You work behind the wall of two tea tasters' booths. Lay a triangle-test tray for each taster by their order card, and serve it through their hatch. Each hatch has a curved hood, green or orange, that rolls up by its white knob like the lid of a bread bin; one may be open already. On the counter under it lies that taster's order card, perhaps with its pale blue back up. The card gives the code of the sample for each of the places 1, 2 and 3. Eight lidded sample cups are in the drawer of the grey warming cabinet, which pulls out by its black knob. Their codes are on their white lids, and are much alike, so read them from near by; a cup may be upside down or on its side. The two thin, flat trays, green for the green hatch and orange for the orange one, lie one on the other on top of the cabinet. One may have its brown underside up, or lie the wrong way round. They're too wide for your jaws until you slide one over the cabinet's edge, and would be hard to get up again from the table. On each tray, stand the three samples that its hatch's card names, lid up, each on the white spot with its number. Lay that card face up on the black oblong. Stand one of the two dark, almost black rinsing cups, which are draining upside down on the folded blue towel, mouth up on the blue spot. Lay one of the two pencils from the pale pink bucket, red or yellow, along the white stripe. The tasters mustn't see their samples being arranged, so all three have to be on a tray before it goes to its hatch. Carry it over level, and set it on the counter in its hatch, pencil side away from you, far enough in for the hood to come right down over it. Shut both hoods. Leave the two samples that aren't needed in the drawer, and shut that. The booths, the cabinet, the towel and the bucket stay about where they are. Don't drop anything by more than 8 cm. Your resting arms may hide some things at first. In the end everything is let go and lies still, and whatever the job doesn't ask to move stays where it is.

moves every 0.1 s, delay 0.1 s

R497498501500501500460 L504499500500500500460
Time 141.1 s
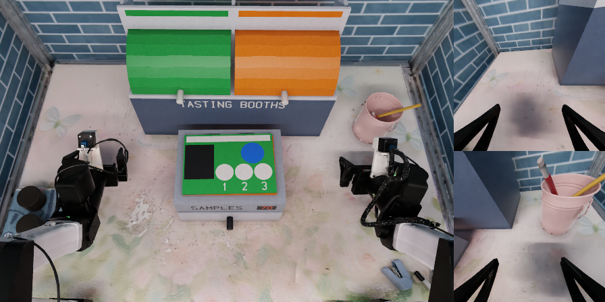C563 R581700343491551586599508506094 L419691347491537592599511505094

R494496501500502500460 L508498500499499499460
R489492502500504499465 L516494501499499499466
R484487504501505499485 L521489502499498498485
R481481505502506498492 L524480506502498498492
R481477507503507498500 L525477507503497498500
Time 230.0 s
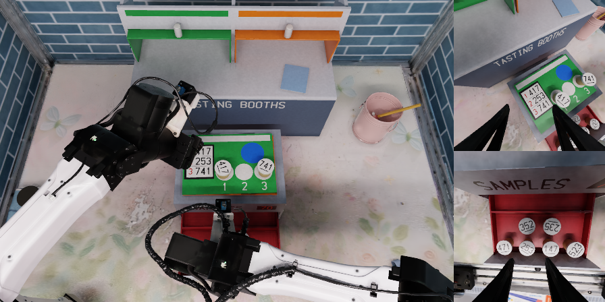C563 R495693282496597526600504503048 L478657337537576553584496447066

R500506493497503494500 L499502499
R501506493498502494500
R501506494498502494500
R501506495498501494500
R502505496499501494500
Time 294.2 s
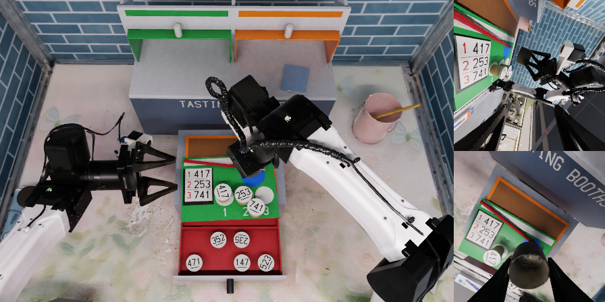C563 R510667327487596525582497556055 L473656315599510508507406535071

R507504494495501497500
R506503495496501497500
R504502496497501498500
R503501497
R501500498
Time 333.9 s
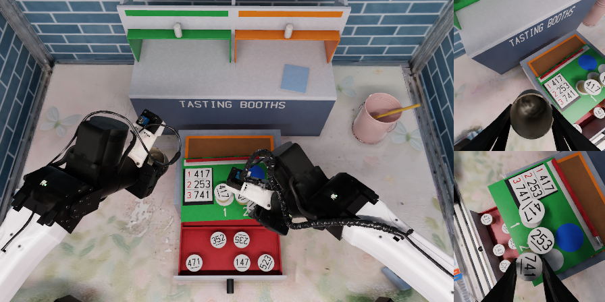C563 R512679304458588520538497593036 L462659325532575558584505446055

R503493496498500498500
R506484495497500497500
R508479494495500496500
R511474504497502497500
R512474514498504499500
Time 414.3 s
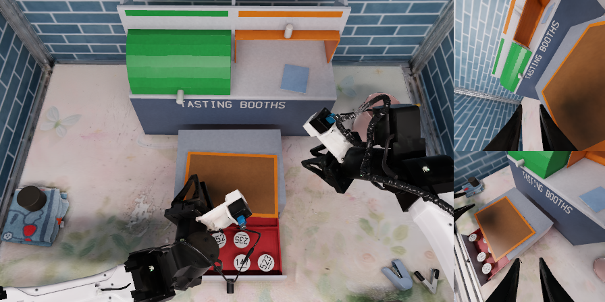C563 R540660323444570543563503577030 L487663313509514599540590483026

R531496486502513498500 L517502476509500519500
R530498486502513498500 L518502476509500518500
R529499486501512497500 L518503477508501517500
R526497488502511497500 L516505479506501516500
R522498490501509497500 L511503483506500513500
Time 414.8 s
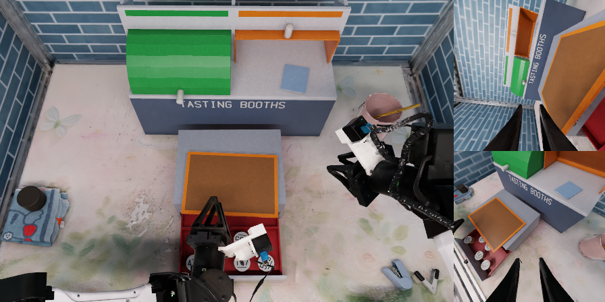C563 R550656319451568554574500567030 L496666302513505599519598493026

R519501492501508498500 L509503486504500510500
R516502492500507498500 L509504488504500510500
R514503492500506498500 L508504489503500509500
R513502493500505498500 L508506490503500508500
R512502493501505498500 L508506490502501508500
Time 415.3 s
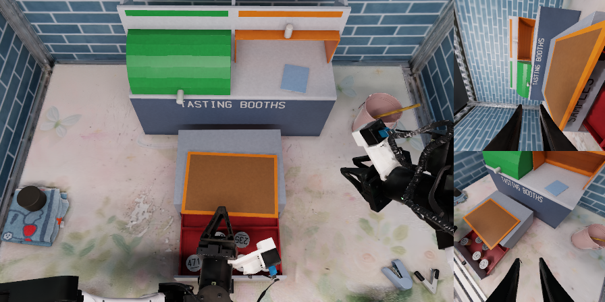C563 R556654317455567559579499561030 L499666298514501599508600498026

R510502493501504498500 L507506491502501507500
R507502494501503498500 L505505492501501506500
R507502495501503498500 L505508493500501506500
R507502496501503498500 L505511494500501506500
R506502496501502498500 L505511495500501506500
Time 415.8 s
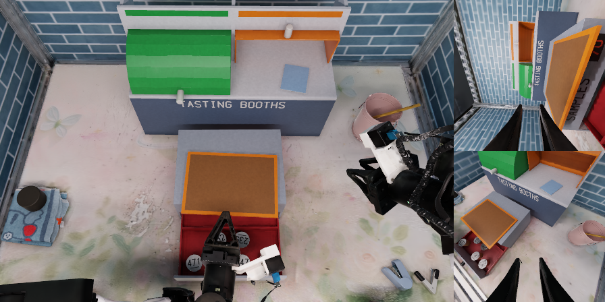C563 R559653316458567561581499558030 L501666295515499599504600500026

R505503496 L505511495500501506500
R504503496 L503509496500500505500
R503503496 L503508496500500504500
R503503496 L503508497500500504500
R502502497 L503508496499501504500
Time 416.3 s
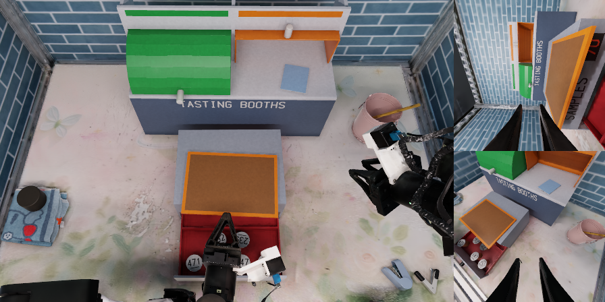C563 R559653315458567562582499557030 L501667295515499599502600501026

R502502499 L503507497499501503500
R502502500 L502504498
R502502500 L501502500
R502501501
hold
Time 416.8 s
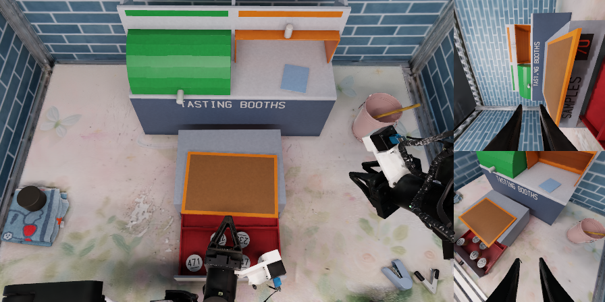C563 R560654315459567562582498557030 L502669294515500599499600500026

hold
hold
L500498500
L500498500
L501498500
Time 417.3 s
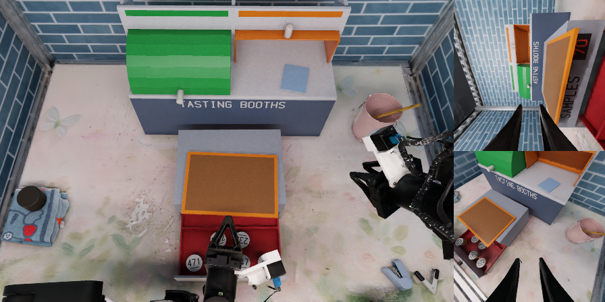C563 R560654315460567562582497557030 L502670294515500599498600500026

L501498500
L501498500
L500498500
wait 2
L499501501501499498500
L499504501501498497500
L498514502501497497500
L497524504500495498500
L497530507500495499500
L497529510500496499500
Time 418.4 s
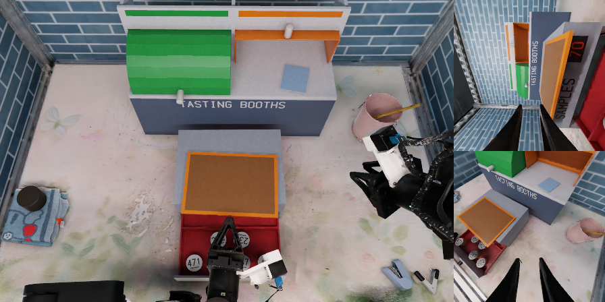C563 R560654315460567562582497557030 L503674294513500599501600500026

L497520509500497497500
L497513513500498498500
L499508514
L500510515500499500500
L501510514
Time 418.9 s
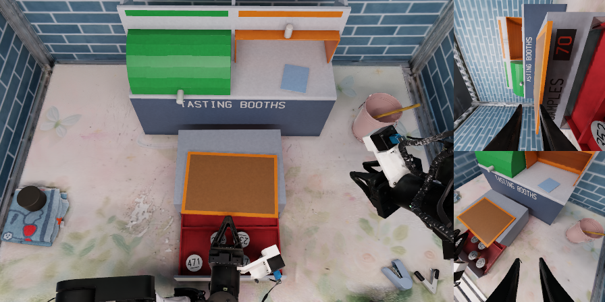C563 R560654315460567562582497557030 L502680298509500600501600500026

L501508512
L501506512
L501506512500501501500
L501507512
L501507510
